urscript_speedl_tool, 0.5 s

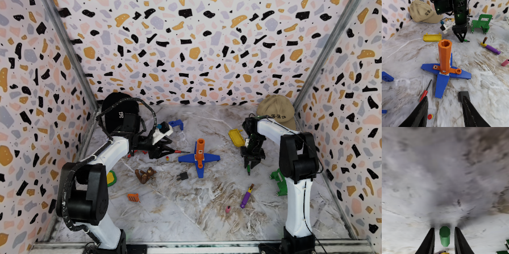R 292 853 499, -4 96 -26, 100 1 -9, 24. L -66 702 498, 84 48 23, 28 -3 -96, 44. Camera 867, 2 76 65, 100 -3 0

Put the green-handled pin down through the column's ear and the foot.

speedl(in_tool([0.000, 0.002, 0.000, -0.01, -0.02, 0.00]), a=5) # right
rq_move(255) # right
speedl(in_tool([0.000, 0.000, 0.000, 0.00, 0.00, 0.00]), a=5) # left
rq_move(134) # left
